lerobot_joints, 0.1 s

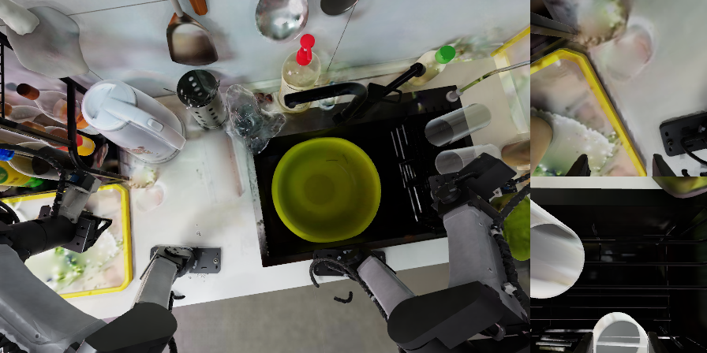R joints -41 80 40 -21 21 33, 195 -481 232, 10 -57 -82, -98 -18 1, 37. L joints 59 70 67 -84 9 76, 118 378 343, 16 -4 -99, -29 -96 -1, 45. Camera 150 -4 873, 13 2 -99, 1 -100 -2
{"right_j1.pos": -41.0, "right_j2.pos": 80.4, "right_j3.pos": 40.0, "right_j4.pos": -21.0, "right_j5.pos": 21.0, "right_j6.pos": 33.0, "right_grip.pos": 40, "left_j1.pos": 59.2, "left_j2.pos": 69.8, "left_j3.pos": 66.6, "left_j4.pos": -84.1, "left_j5.pos": 8.9, "left_j6.pos": 75.8, "left_grip.pos": 48}

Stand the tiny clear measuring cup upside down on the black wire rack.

{"right_j1.pos": -41.4, "right_j2.pos": 82.5, "right_j3.pos": 37.3, "right_j4.pos": -12.5, "right_j5.pos": 23.3, "right_j6.pos": 31.6, "right_grip.pos": 0, "left_j1.pos": 65.2, "left_j2.pos": 79.5, "left_j3.pos": 74.6, "left_j4.pos": -83.1, "left_j5.pos": -0.2, "left_j6.pos": 94.3, "left_grip.pos": 47}
